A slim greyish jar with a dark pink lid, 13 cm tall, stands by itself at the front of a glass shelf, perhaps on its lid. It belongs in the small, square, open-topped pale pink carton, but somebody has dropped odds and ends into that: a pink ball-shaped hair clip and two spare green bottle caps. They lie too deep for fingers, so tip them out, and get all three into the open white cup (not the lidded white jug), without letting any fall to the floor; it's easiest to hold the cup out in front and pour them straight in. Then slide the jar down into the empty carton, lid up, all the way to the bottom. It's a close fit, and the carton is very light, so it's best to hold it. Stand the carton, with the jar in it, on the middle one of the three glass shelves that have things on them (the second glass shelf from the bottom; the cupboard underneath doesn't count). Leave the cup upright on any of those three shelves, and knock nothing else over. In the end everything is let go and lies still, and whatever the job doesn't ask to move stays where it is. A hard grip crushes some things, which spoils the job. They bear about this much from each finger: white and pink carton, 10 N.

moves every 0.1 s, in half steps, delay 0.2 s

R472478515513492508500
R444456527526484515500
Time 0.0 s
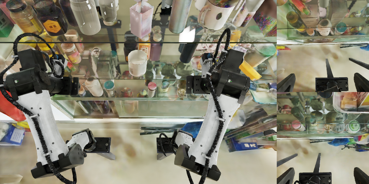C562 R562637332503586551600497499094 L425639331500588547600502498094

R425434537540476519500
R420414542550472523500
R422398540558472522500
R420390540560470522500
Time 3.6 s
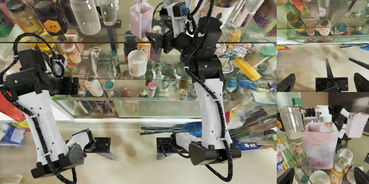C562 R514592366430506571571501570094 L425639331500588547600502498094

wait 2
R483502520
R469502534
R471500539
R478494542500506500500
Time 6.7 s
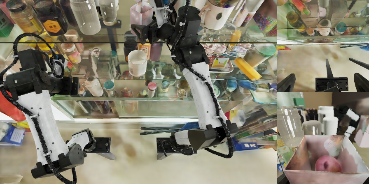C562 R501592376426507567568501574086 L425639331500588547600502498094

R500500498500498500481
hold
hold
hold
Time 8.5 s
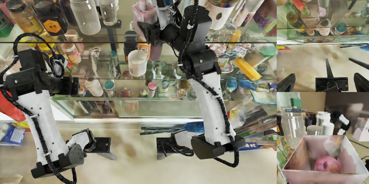C562 R506581360437506578576484563061 L425639331500588547600502498094

R540576453493526463500
R537596448491526459500
R543604451492526457500
R548604460494528455500
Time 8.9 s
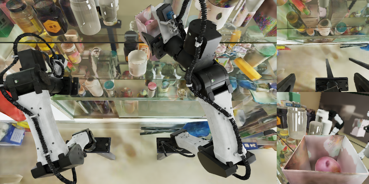C562 R508586351444512582578475558061 L425639331500588547600502498094

R548600474493526457500
R544606490494526455500
R542610499494526453500
R538602501493522457500
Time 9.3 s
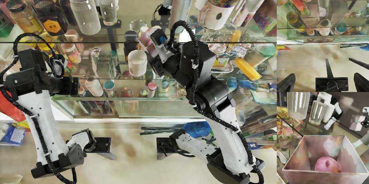C562 R512600345455523586577461551061 L425639331500588547600502498094

R535598509496522455500
R536594519498524455500
R530582518499520460500
R524566529501520464500
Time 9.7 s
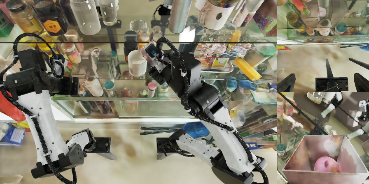C562 R515614347466533588572450547061 L425639331500588547600502498094

R519548537504518468500
R513542542504516470500
R509538537503514474500
R508530535503512478500
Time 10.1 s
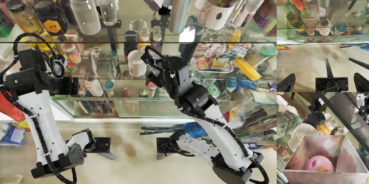C562 R517623351477539589567439544061 L425639331500588547600502498094

R510520530504512482500
R509514527506510487500
R509516525506510487500
R509518521504510488500
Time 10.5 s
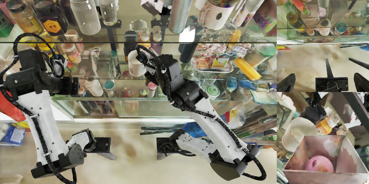C562 R516627355483541589563435542061 L425639331500588547600502498094

R509518521504510488500
R509518521502508488500
R510518519502508488500
R510516515501508490500
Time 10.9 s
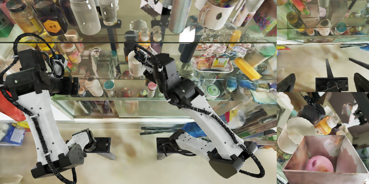C562 R515628358486541590561432541061 L425639331500588547600502498094

R515512510503508492500
R515510508503508492500
R515510506503508492500
R515510506501508492500
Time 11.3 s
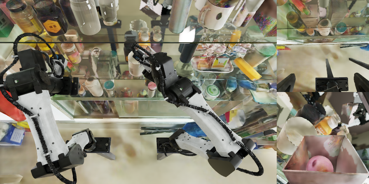C562 R514629359486541590561432541061 L425639331500588547600502498094

R515510506501506494500
R512508504501506494500
R510506503
R506500501
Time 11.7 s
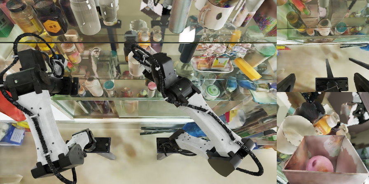C562 R516630360490541590560430539061 L425639331500588547600502498094

hold
hold
hold
hold
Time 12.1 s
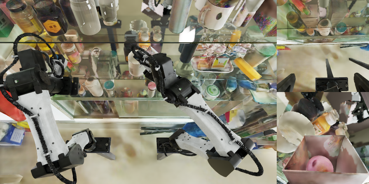C562 R517630360491541591559429538061 L425639331500588547600502498094

R513502510506510497500 L510524515506492501500
R529504522513520492500 L520548531510484501500
R535504525515524490500 L521554537514478500500
R522502533514524484500 L520542547524478503500
R505498541515522480500 L519536557530478504500
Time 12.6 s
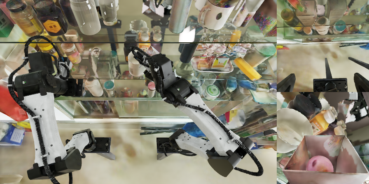C562 R520632362500538593559425531061 L430649333500589546600501499094

R490504549514522474500 L528540562534484504500
R489506537509516477500 L517524555530486504500
R487502525505510476500 L519520555532486502500
R488496515503506474500 L525522558534486502500
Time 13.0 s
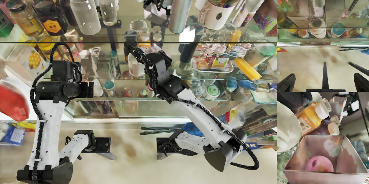C562 R520634369513533594553418522061 L436658337498586551600502500094

R484496514502506468500 L537536555536490503500
R483496510501504474500 L528522548530490502500
R485486506501502474500 L526516550534488500500
R488476502500502472500 L534516553538488499500
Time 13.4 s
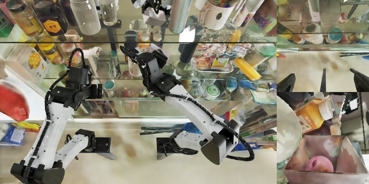C562 R518636371520531593541411521061 L442667342496582558600505500094

R486472502500502468500 L544532550538490499500
R486474500499500474500 L535518543533490498500
R490480499498500471500 L535510545537486497500
R490478499496500469500 L542512546539486495500
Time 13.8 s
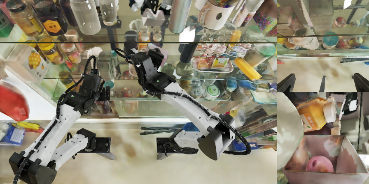C562 R517635372525528593529407521061 L449676346496575565600506499094

R486476500494500465500 L555532541539490497500
R486480498494498471500 L540518535533490496500
R488484496492498469500 L542506536535488494500
R490488497488498464500 L552500537539490491500
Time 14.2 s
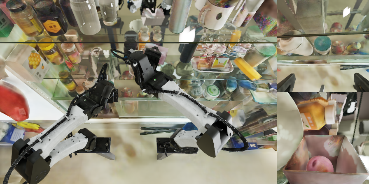C562 R516633373529525592515404522061 L458684349495567574600508500094

R486488496487498460500 L567516531539492493500
R486492496484496456500 L573518528539492493500
R487492494482496455500 L575504530541492491500
R489492494482496453500 L578494532546492490500
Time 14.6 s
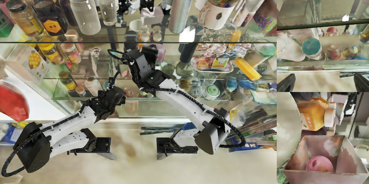C562 R515631373531524592503403524061 L467690351496560580599510498094

R491494495485498464500 L551482527538490489500
R491496495485498464500 L551482525536490488500
R491496495483496461500 L558484522536490488500
R487494494481496459500 L576498520535492492500
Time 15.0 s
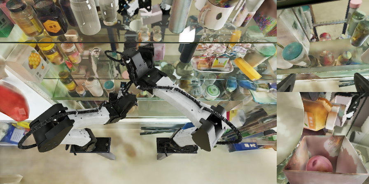C562 R514630374534523591488405529061 L478693353497549587599510498094

R489496494485496464500 L564490516531494492500
R489496494483496463500 L570474523534492486500
R491498495481494461500 L577470526538492485500
R486496496481494459500 L590484522538492489500
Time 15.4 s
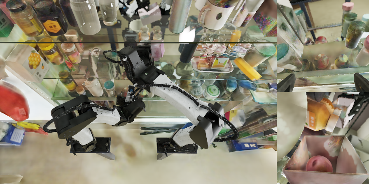C562 R512629374536523591473410533061 L490699354498539592599512497094

R487498494483494463500 L571486515531494492500
R487498494481494463500 L569484515530494490500
R486496496481494463500 L569486513530494488500
R488494496483494463500 L575496512528494487500
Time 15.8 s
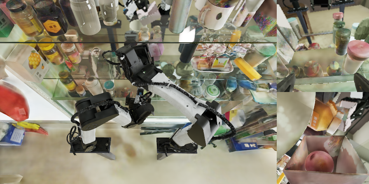C562 R511628375537523590462415537061 L500701355499529596599511498094

R489492494484494466500 L568500507526496489500
R491492493487496474500 L542488505519494490500
R489492493489498476500 L532484504517494490500
R489492494490498481500 L528486504513494492500
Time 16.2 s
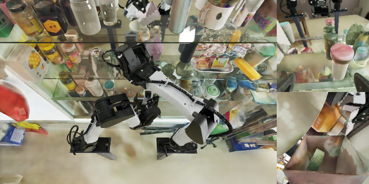C562 R510628376538524590450424541061 L512704356501519598600507498094

R489490493490498481500 L532496502513494494500
R491490493490498483500 L528502500511496495500
R491490493492498485500 L522502499509496495500
R491490493494498487500 L518500498508496497500
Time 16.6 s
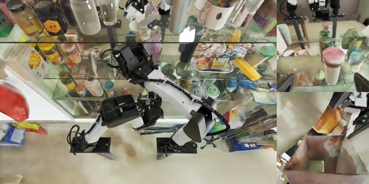C562 R509628376538524589446427543061 L516704357501516599600503498094

R493490493494496487500 L518498500508494497500
R491490493494496487500 L518500500506496497500
R491490493494498487500 L516502498506496497500
R491490493495498489500 L510502499506496499500
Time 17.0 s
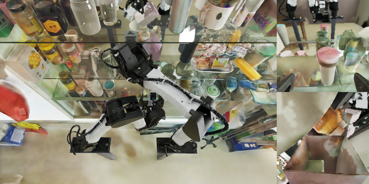C562 R509628376539524589443430544061 L519705357502513599600501498094

R491490493495498491500 L506500499504496501500
R493490491497498492500
R493490491497498494500
R495490491497498494500
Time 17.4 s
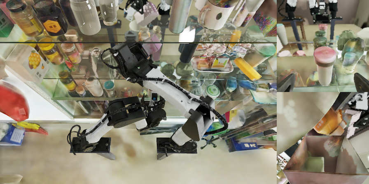C562 R508628376539525589442432544061 L520705357502512599600501498094

R499490494
R501492496
R500492498
R500492500 L498504500
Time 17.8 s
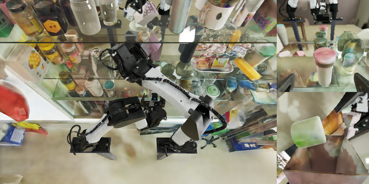C562 R508628375539526589438436545061 L520704357500511599600501500094

R500492500
R500492500
R500492500
R500492500
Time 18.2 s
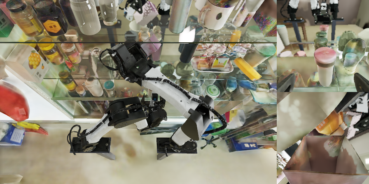C562 R508628375539526589438436545061 L520705357500511599600502500094

R504498488514506518500
R507502479522510531500
R510504471526510548500
R516504468527506558500
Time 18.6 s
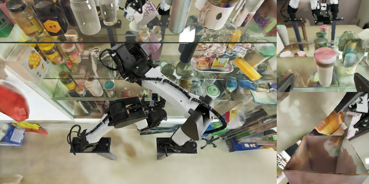C562 R506628374538524589443431543061 L520705357500511599600501500094

R524502469524504562500
R526500471522502565500
R522514469514494562500
R518528468506488561500
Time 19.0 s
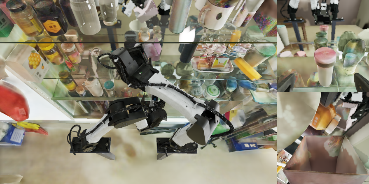C562 R509625370535521591462414535061 L520705357500511599600501500094

R519536460497478558500 L504502501
R520540456491470555500 L506502499500504502500
R517548460483462550500 L509506525
R513558463478456546500 L511508552499506504500
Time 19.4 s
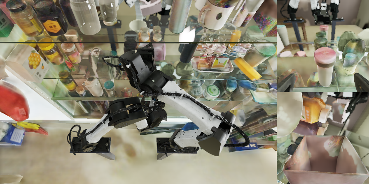C562 R514621362521523595490404526061 L520705357500511599600502500094

R505566474473452541500 L511510572500506502500
R493576477469448536500 L503508585500504498500
R480582479465444534500 L503506571500504498485
R473588478464440532500 L507504553501504496485
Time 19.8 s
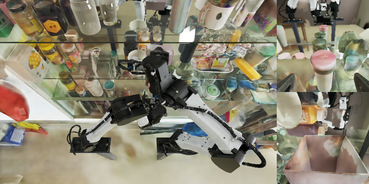C562 R521621358500528596508404528061 L520707367497511599600502502091

R469590478464438532500 L510500530498506498492
R465590473464436532500 L512500516498508498500
R461586471464436532500 L509500507498508500500
R458582466466434532500 L507500505498506500500
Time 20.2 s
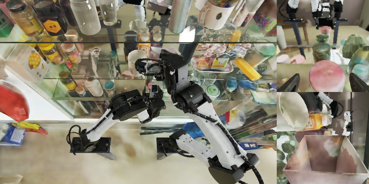C562 R523625357478534592517409538061 L520707371497510599600501502080

R458580464468432532500 L505500507
R461580459469432534500 L505500507
R463574457473432537500 L503500506
R466568453475432537500 L501500504
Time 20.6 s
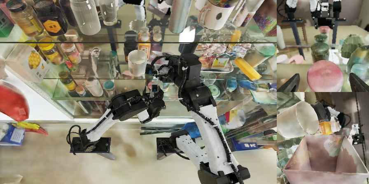C562 R524630357459537583520415548061 L521707371499511599600501501080

R470562454479434540500 L502498502500502500460
R475560456480436542500 L502498500500502500460
R479566459480438546500 L500498500500500500472
R483560458484440548500 L500498500500500500479
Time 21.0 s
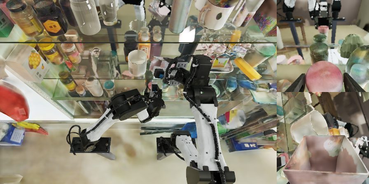C562 R525635355439535571521421558061 L521707372500511599600501500055

R479544459489450541500 L500498500500500500479
R483534463489462535500 L500498498500500500479
R484530468490470531500
R491536473486478528500
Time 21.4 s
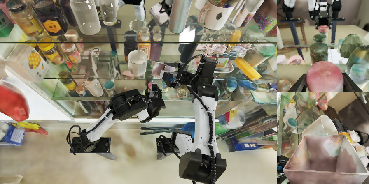C562 R525641353423529557521427565061 L521707372500511599600501500055

R495544477483482526500
R497542477483484526500
R499542478483484526500
R499542478483486526500
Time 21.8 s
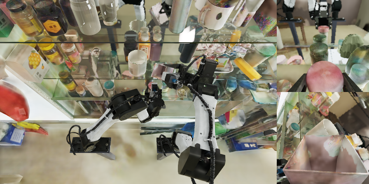C562 R526643353421527555522428566061 L521707372500511599600501500055

R497538475483486524500
R493532475485486524500
R491528475485486522500
R489528472485486522500
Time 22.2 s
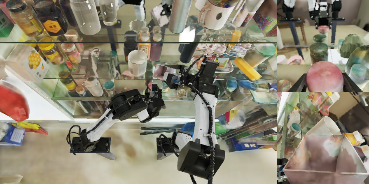C562 R527645354420526554523430567061 L521707372500511599600501500055

R489528472485488522500
R489526472485488522500
R491520475485490520500
R490504481492490515500
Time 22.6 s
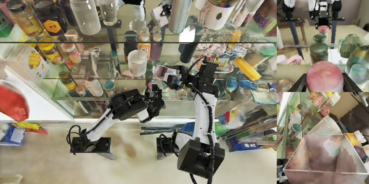C562 R527648353419525552524432570061 L521707372500511599600501500055

R490498485494490513500
R490500487495492509500
R493502489495496507500
R497502494
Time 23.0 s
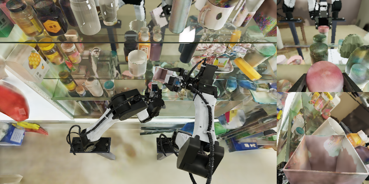C562 R526648351415522549525435572061 L521707372500511599600501500055

hold
hold
hold
hold
